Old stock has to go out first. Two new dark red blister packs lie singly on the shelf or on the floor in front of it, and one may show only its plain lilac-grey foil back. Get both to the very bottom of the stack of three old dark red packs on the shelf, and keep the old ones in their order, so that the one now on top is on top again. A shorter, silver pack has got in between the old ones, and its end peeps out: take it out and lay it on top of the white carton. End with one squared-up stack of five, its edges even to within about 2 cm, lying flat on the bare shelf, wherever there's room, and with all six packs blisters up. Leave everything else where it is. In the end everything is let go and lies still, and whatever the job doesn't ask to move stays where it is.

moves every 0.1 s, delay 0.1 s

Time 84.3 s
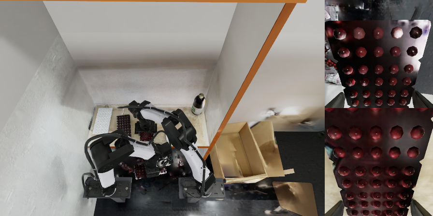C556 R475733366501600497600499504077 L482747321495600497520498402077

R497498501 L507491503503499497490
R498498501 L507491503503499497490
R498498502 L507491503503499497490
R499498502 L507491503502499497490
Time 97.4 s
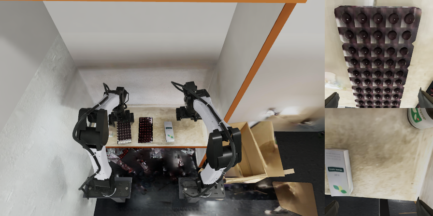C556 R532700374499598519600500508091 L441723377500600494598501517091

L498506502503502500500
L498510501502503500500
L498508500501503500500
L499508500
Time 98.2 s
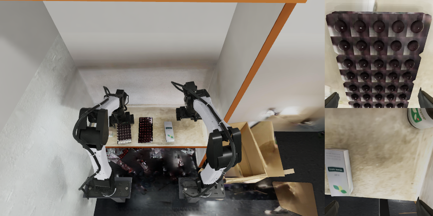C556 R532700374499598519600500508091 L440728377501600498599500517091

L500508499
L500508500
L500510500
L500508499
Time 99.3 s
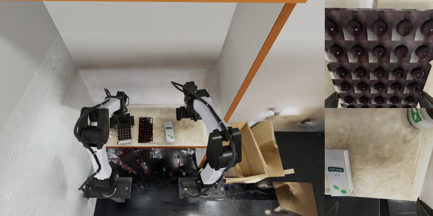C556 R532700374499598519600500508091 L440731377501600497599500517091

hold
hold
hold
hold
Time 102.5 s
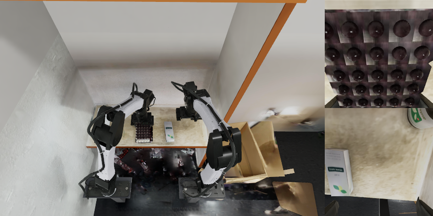C556 R532700374499598519600500508091 L470725376499600496600501504079

L509504500
L508505499
L507506498
L507506497
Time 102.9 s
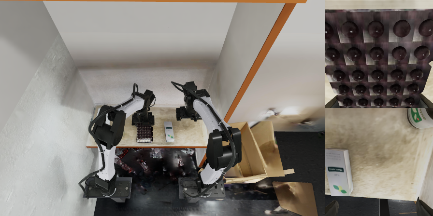C556 R532700374499598519600500508091 L470727377499600497600501504079

L507503497
L507500497
L507499498
L507498498
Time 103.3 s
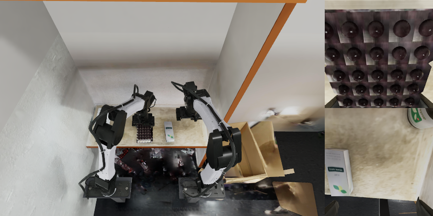C556 R532700374499598519600500508091 L471728376499600497600501504079

L505498498
L504498499
L504498499
L504498499
L504498499
L504498499
L504498499
L504498499
L503498499
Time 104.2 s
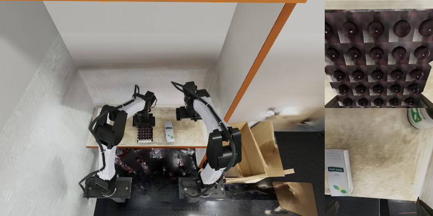C556 R532700374499598519600500508091 L472728376499600497600501504079

L502498500
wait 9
L501499500
L501500499
hold
L500501498
L500500498500500500514
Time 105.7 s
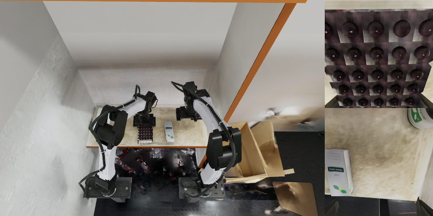C556 R532700374499598519600500508091 L472729376499600497600501504081

L500500498500500500514
L500500498500500500510
hold
L499500498
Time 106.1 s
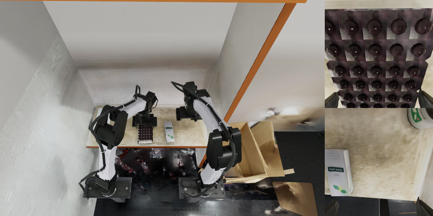C556 R532700374499598519600500508091 L472729376499600497600501504091

L499500498
L499498498
L499495498
L499493499
L499490500
L500490501
L501490503
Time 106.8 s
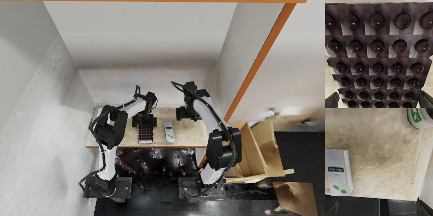C556 R532700374499598519600500508091 L472729375498600495600502504091

L502490504503500498500
L502490504503500498500
L501491504503500498500
L501490504503500499500
L501490503503500499500
L501490504503500498500
L502491504503500498500
L501491503503500499500
L501490503
L501490503
L501490503
L501490505503500498500
L502489505503500498500
L502488505503500498500
L502488506503500498500
L502489506503500498500
L502489506503500498500
L502489506503500498500
L502488506503500498500
L502488506503500499500
L502489507503500498500
L502489507504500498500
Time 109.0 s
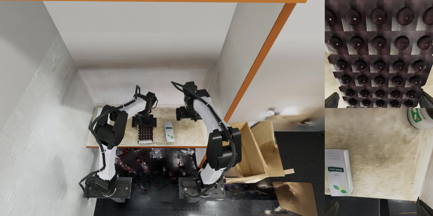C556 R532700374499598519600500508091 L472728374498600495600502504091

L502490507504500498500
L502490506503500498500
L502490506503500499500
L502490506503500498500
L502490507503500498500
L502490506503500498500
L502490507504500498500
L502490507503500498500
L502490506503500499500
L502490507504500498500
L501491506503500498500
L501492505503500498500
L501492505503500499500
L501492505503500499500
L501492504503500499500
L501492505503500498500
L501492504503500499500
L501492504
L501492504503500499500
L501492504
L501492504
L501492504
L501492504
L501493504
L501496503
L500498502
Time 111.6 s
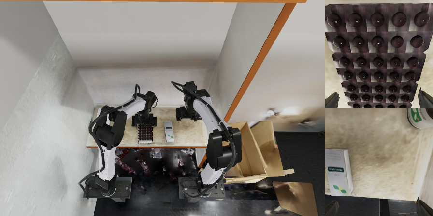C556 R532700374499598519600500508091 L472726375499600496600501504091

L500499502
L500499502
L500499502
L500499502
L500499502
L500499502
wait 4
L500499501500500500492
L500499501500500500492
L500499501500500500484
L500500501500500500484
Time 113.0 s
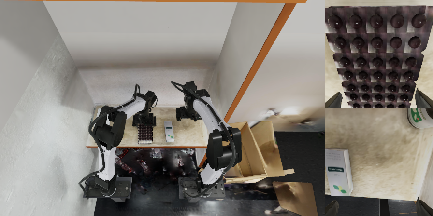C556 R532700374499598519600500508091 L472726375499600497600501504079

L500500501500500500484
L500500500500500500484
L500500500500500500492
L500500500500500500492
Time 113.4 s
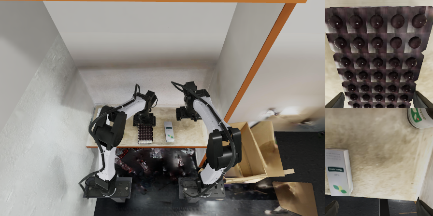C556 R532700374499598519600500508091 L472726375499600497600501504078

L500492500500500500492
L500484500
L496474501
L493468501
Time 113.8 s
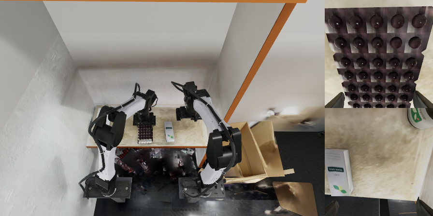C556 R532700374499598519600500508091 L472722375499600497600501504078

R487503496499500500500 L480473500
R475505492498500500500 L468480500
R475505491 L467489500
R470508488496501500500 L463497496
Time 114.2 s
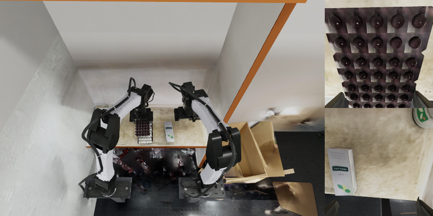C556 R525700372498598518600501509091 L465712377501600502600499506078

R467510486494503499500 L461503491496503501490
R461513484493503498500 L454505488495502501490
R471512490495503498500 L465506489495503501490
R471511494496504498500 L467506489495503501490
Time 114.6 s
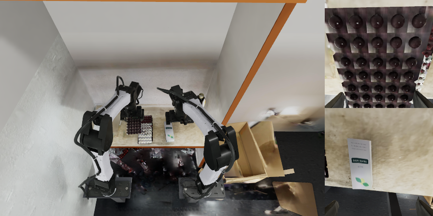C556 R515703367498599513600501509091 L454710378501600502600499506078

R468509493496504498500 L465507487495504501490
R459510491496503498500 L457506486494503501490
R469508494497504498500 L467506487495503501490
R469508494497504499500 L468506488495504500490
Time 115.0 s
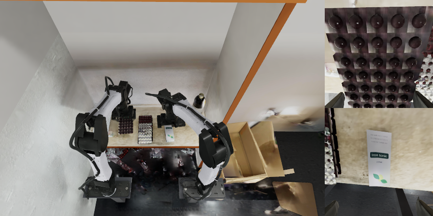C556 R504705363498600509600501508091 L443709377500600502600500506078

R466508493496504498500 L466507487495504500490
R458510490496503498500 L459506486495503500490
R467509493497503499500 L470507486495503500490
R468510492496504499500 L476507486494504500490
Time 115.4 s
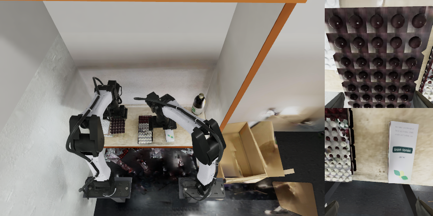C556 R494707360500600505600500507091 L433708377500600503600500506078

R464510491496504499500 L477508486494504499490
R456512488495502499500 L474507487495503499490
R467511490496502499500 L480507489495502499490
R473514493497503500500 L491507489495503499490
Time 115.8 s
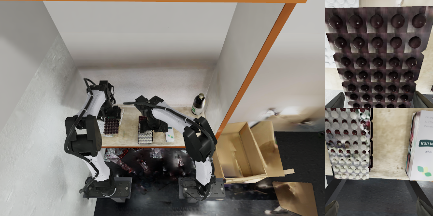C556 R484709356500600502600499506091 L426708376500600502600500506078

R477516494497503500500 L497507491496502499490
R476518494497502499500 L498507492496502499490
R476518494 L498507491496501499490
R480514497 L498507491496501499490
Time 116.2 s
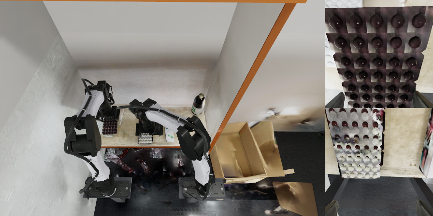C556 R480713354502600499600498504091 L426708376500600501600500504078

R484512499 L498507491496501499490
R487512500 L498507491496501499490
R488514500 L498507491496501499490
R489516498 L498507491496501499490
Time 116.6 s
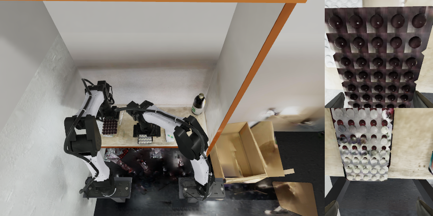C556 R477715354500600500600500503091 L426708376500600501600500504078

R490518497 L498507491496501499490
R491519495 L498507492496500499490
R494518495497499498500 L499506494497500499490
R496516494497499498500 L500504496
